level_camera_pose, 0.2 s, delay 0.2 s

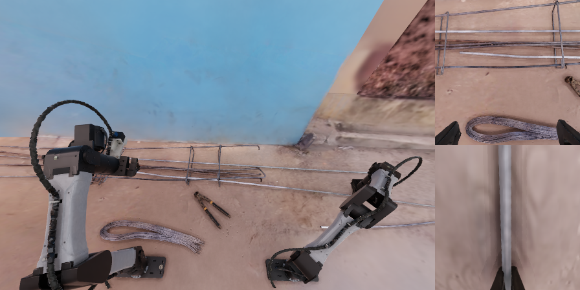R 744 813 358, 16 99 0, -12 2 -99, 8. L -333 528 336, 0 88 48, 100 2 -4, 93. Camera 828, 2 76 65, 100 -2 0
R686703340516599500488502401008 L417632334500588548600502496093

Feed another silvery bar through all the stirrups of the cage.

R670696342510599502490503401000
